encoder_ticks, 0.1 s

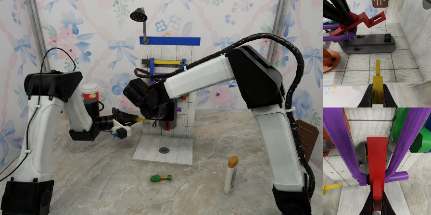R joints 54 114 87 -32 60 51, 381 -18 163, 85 -30 -44, -30 -95 6, 10. L joints -6 128 56 67 65 96, 443 109 102, 33 -94 -2, 2 3 -100, 13. Camera -317 18 484, 92 -2 -40, -2 -100 1
2663,3349,3040,1687,2728,2632,10,1985,3502,2687,2812,2786,3141,13

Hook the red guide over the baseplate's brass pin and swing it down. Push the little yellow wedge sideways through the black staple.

2655,3333,3009,1761,2703,2582,0,1985,3502,2688,2812,2786,3141,0
